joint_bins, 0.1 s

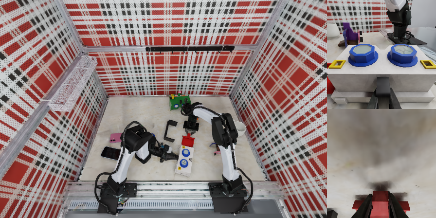R joints 24 128 99 -70 -5 39, 350 -134 25, -18 1 -98, -27 -96 4, 22. L joints -37 129 29 84 68 15, 174 -23 42, -27 -96 -9, -96 27 0, 16. Camera -122 51 885, 63 0 -77, 0 -100 0

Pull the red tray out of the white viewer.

124 136 144 122 128 125 23 128 128 127 129 127 128 0
